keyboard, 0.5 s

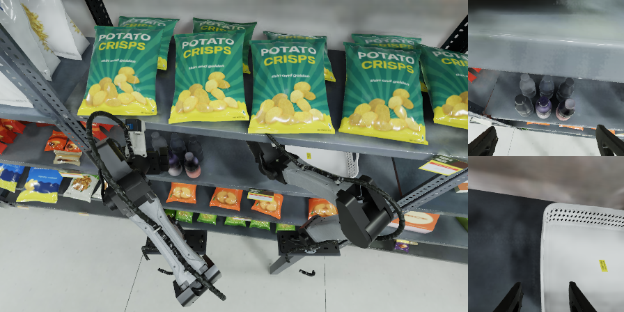R 140 782 502, 18 59 79, 98 -18 -9, 46. L -236 606 376, 3 55 84, 100 -2 -2, 93. Camera 928, 0 86 50, 100 0 0

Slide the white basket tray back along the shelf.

R> a2 r5 s23
